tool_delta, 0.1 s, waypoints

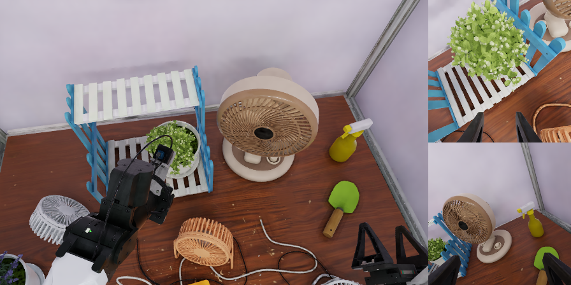R 317 550 134, -6 0 100, 91 42 5, 93. L -115 616 250, 15 73 67, 91 16 -37, 36. Camera 807, 1 86 50, 100 -1 0

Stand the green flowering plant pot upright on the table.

R500500500 L544529548481510525501
